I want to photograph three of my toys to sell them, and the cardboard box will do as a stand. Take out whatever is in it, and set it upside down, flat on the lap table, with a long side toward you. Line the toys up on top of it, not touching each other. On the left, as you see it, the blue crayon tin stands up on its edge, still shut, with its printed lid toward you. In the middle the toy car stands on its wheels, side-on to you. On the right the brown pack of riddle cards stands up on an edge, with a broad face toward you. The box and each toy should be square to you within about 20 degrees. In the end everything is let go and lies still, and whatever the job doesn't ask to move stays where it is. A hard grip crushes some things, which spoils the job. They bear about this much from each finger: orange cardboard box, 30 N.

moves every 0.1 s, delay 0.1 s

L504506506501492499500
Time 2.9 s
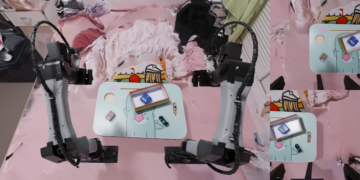C560 R572648344501589545600500498094 L435647349502589546600499498093

L508512512502483499500
L517520514501482498500
L523521514502483498500
L524520513502485498500
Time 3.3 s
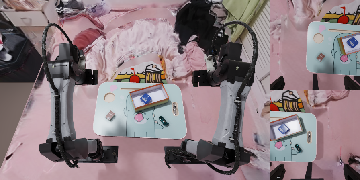C560 R572648344501589545600500498094 L441655351500591542600497507093

L516512511503487498500
L517512511503487498500
L520517512502488498500
L527525512500488498500
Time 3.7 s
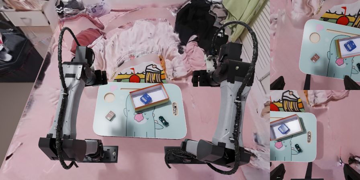C560 R572648344501589545600500498094 L448660352498591541599496515093

L520520511500490499500
L519521512500489499488
L521522513500488499488
L527527512499488499493
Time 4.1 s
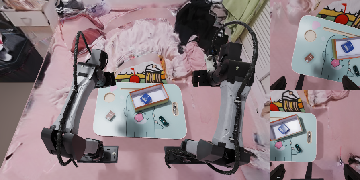C560 R572648344501589545600500498094 L456668354497593537598495521085

L521522510499490499500
L520522510499490499500
L521522510499489499500
L527528511498489499500
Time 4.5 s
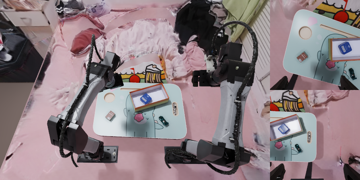C560 R572648344501589545600500498094 L465676356496594533596495528082

L521524508498491499500
L520524508498490499500
L521524508498489499500
L527529509497489500500
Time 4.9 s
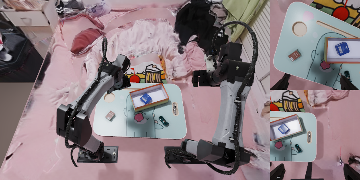C560 R572648344501589545600500498094 L473684358495596529594495534082

L521522507498491500500
L521520509499491500500
L523518511500490499500
L529524512499489499500
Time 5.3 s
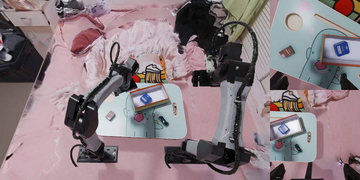C560 R572648344501589545600500498094 L481693358493597523591497541082

L522518510499491500500
L522518509499491500500
L524518510499490499500
L530524510497490499500
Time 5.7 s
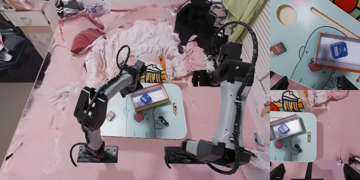C560 R572648344501589545600500498094 L489702361492598518587498549082

L523520506498492500500
L522521505497491499500
L524521505496490499500
L531525508495490499500
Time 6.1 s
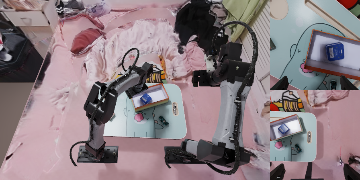C560 R572648344501589545600500498094 L496709362490598515584500554082

L532530506494491500500
L527528502494492500500
L522522501495493500500
L517516500496494500500
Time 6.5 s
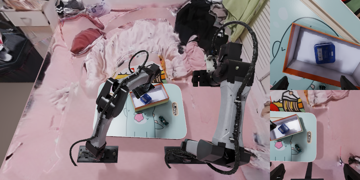C560 R572648344501589545600500498094 L506718366491599511580501559082

L513513500496495501500
L507509497497496502500
L505509496496497502500
L504509495496498502500
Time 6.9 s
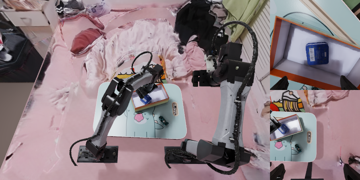C560 R572648344501589545600500498094 L511722368492599510578500563082

L505509497497498502500
L505510497497499502500
L505510496497499502500
L506509498497499502500
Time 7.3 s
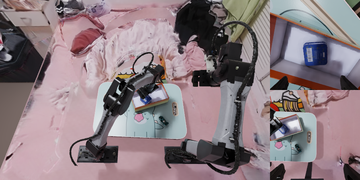C560 R572648344501589545600500498094 L512724368492599509577500563082

L505508497497499502500
L502506496497499502500
L499504494497499502500
L498504494497499502500
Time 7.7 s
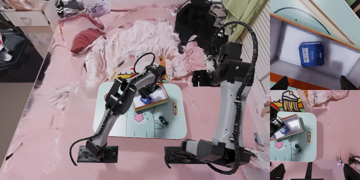C560 R572648344501589545600500498094 L514725369493599509577500564082

L498504494497499503500
L498504494497499503500
L498503495497499502500
L498502496
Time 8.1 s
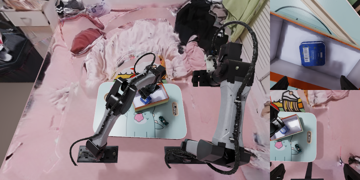C560 R572648344501589545600500498094 L514726368491599508577502564082

L498500498
hold
hold
hold
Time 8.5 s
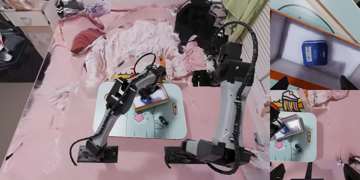C560 R572648344501589545600500498094 L514726368490599507576503564082

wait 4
L503511506502500499500
L505521511504500497500
L502534509503500498500
L497543505501500499500
L495537501
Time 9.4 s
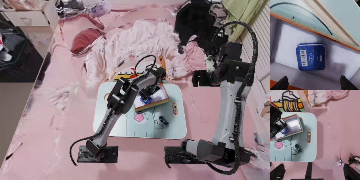C560 R572648344501589545600500498094 L515732369492599508576501564082

L495530502500501500500
L496523504
L496519505501500500500
L493520502
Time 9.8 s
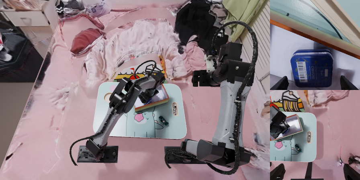C560 R572648344501589545600500498094 L514740368491599507576503565082

L493516501
L494510501
L495505502
L495504501
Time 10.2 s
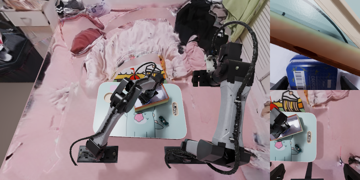C560 R572648344501589545600500498094 L514744368491599506576503565082

L495504501
L495503501
L497502500500501501477
L498501500500501500477
